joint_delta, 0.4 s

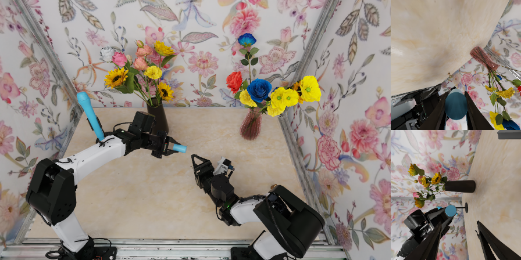R joints 42 85 16 64 12 88, 307 -78 151, 87 49 -8, -4 -8 -100, 65. L joints -29 101 78 -24 34 -101, 363 -3 169, 23 -76 -61, 77 -24 59, 28. Camera -136 -82 870, 65 1 -76, 0 -100 0

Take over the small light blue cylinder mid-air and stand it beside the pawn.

R508515515528510522499 L488507482536516460472
